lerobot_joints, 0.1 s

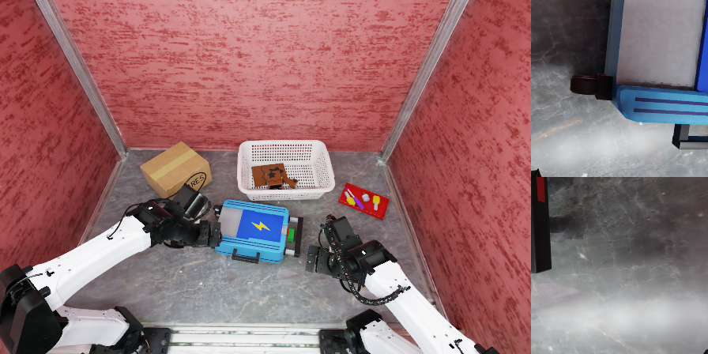R joints 24 53 40 -57 0 35, 181 -225 114, 32 13 -94, -15 -97 -19, 89. L joints -36 76 60 -51 1 -36, 242 124 151, 31 -24 -92, -5 -97 23, 90. Camera -135 -45 882, 64 -1 -77, 1 -100 1
{"right_j1.pos": 24.4, "right_j2.pos": 52.7, "right_j3.pos": 40.0, "right_j4.pos": -56.9, "right_j5.pos": 0.1, "right_j6.pos": 34.6, "right_grip.pos": 98, "left_j1.pos": -35.8, "left_j2.pos": 75.7, "left_j3.pos": 59.9, "left_j4.pos": -51.0, "left_j5.pos": 0.6, "left_j6.pos": -35.9, "left_grip.pos": 99}

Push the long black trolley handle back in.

{"right_j1.pos": 24.6, "right_j2.pos": 52.5, "right_j3.pos": 39.9, "right_j4.pos": -56.5, "right_j5.pos": 1.0, "right_j6.pos": 34.3, "right_grip.pos": 99, "left_j1.pos": -35.9, "left_j2.pos": 75.6, "left_j3.pos": 59.5, "left_j4.pos": -50.9, "left_j5.pos": 0.7, "left_j6.pos": -35.8, "left_grip.pos": 99}
